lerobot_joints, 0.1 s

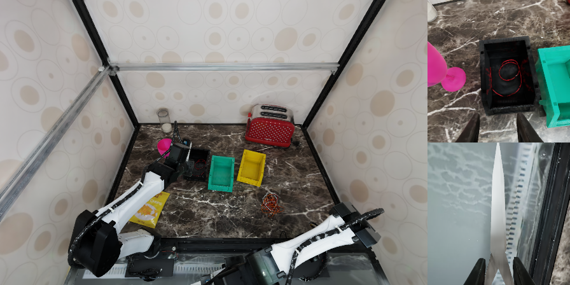R joints 111 87 62 -46 7 10, -98 10 111, -1 34 -94, 99 16 5, 29. L joints -28 71 51 -29 -10 -8, 322 179 173, 67 -13 -73, -24 -97 -4, 40. Camera -129 61 866, 64 -1 -77, 0 -100 1
{"right_j1.pos": 110.5, "right_j2.pos": 87.0, "right_j3.pos": 61.9, "right_j4.pos": -46.3, "right_j5.pos": 7.1, "right_j6.pos": 10.1, "right_grip.pos": 31, "left_j1.pos": -28.1, "left_j2.pos": 71.1, "left_j3.pos": 51.1, "left_j4.pos": -28.6, "left_j5.pos": -10.5, "left_j6.pos": -8.2, "left_grip.pos": 43}

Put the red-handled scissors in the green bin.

{"right_j1.pos": 110.3, "right_j2.pos": 85.2, "right_j3.pos": 63.3, "right_j4.pos": -46.7, "right_j5.pos": 8.5, "right_j6.pos": 10.5, "right_grip.pos": 24, "left_j1.pos": -15.6, "left_j2.pos": 57.8, "left_j3.pos": 45.4, "left_j4.pos": -38.0, "left_j5.pos": 0.2, "left_j6.pos": 1.1, "left_grip.pos": 43}
